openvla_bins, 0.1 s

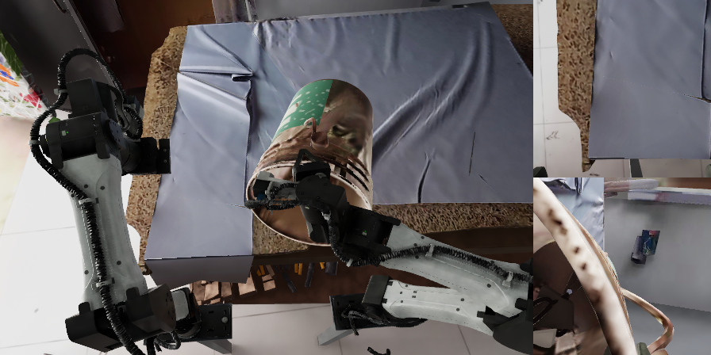R 78 -44 665, -12 -73 67, -8 -66 -74, 13. L -255 -32 657, -2 7 100, 100 -6 3, 94. Camera 853, 0 -53 -85

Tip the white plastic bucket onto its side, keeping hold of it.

130 119 132 128 124 130 0 128 128 128 128 128 128 255
